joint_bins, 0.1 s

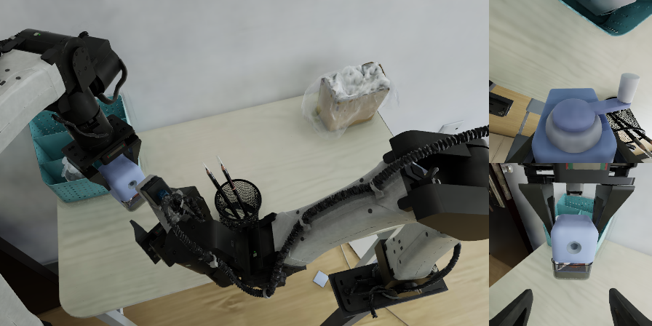R joints 81 93 44 24 43 17, 180 87 164, 78 55 -31, 58 -81 1, 76. L joints -28 104 96 -88 11 -62, 259 138 171, -18 -11 -98, 57 -82 -1, 57. Camera -122 2 740, 52 -13 -84, -23 -97 0

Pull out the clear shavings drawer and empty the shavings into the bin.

125 133 129 134 125 128 206 128 130 128 128 128 129 123
